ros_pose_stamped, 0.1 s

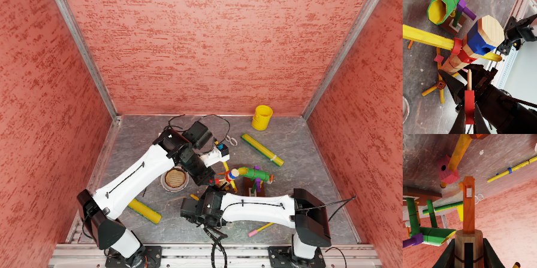R 214 -16 143, 78 -21 -58, 44 85 30, 28. L 188 23 254, -11 -51 -85, -83 -42 36, 9. Camera -116 61 883, 63 -1 -77, 0 -100 1
right_pose: {position: {x: 0.2143, y: -0.0162, z: 0.1434}, orientation: {x: 0.277, y: 0.846, z: 0.026, w: 0.455}}
right_gripper: {position: 0.0278}
left_pose: {position: {x: 0.1876, y: 0.0227, z: 0.2536}, orientation: {x: 0.839, y: -0.470, z: 0.080, w: 0.260}}
left_gripper: {position: 0.0092}

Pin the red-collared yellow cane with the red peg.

right_pose: {position: {x: 0.2150, y: -0.0156, z: 0.1453}, orientation: {x: 0.276, y: 0.844, z: 0.026, w: 0.460}}
right_gripper: {position: 0.0000}
left_pose: {position: {x: 0.1889, y: 0.0209, z: 0.2587}, orientation: {x: 0.837, y: -0.472, z: 0.086, w: 0.263}}
left_gripper: {position: 0.0000}
